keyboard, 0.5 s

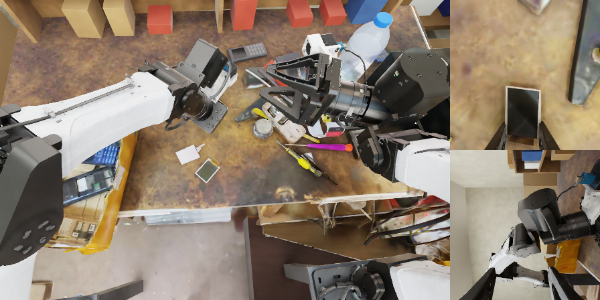R 88 353 255, -97 0 24, 0 100 -1, 58. L -8 575 317, 26 91 32, 78 0 -62, 34. Camera 590, 4 93 37, 100 -4 0

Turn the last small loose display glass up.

R> x1 L> a1 r2 s1 z16
